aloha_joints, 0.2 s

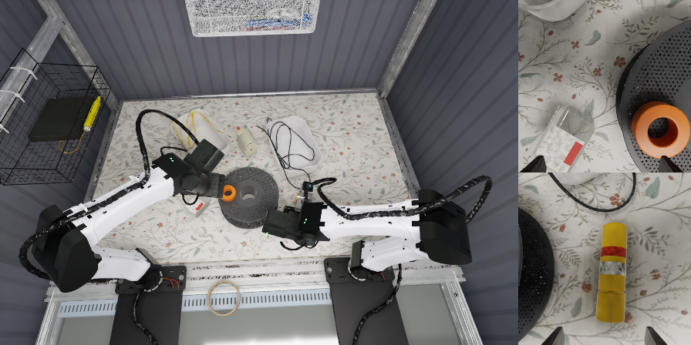R joints 73 74 40 -49 36 85, 156 -137 78, 59 -8 -81, -23 -97 -7, 53. L joints -42 78 59 -52 -11 -32, 239 134 129, 37 -6 -93, -15 -99 1, 76. Camera -158 -11 871, 51 -1 -86, -5 -100 -1
[-0.738, 1.360, 1.028, -0.908, -0.196, -0.551, 0.82, 1.280, 1.289, 0.691, -0.856, 0.630, 1.486, 0.57]

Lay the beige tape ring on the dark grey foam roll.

[-0.595, 1.275, 0.982, -0.911, -0.111, -0.371, 0.82, 1.231, 1.215, 0.746, -0.905, 0.419, 1.398, 0.58]
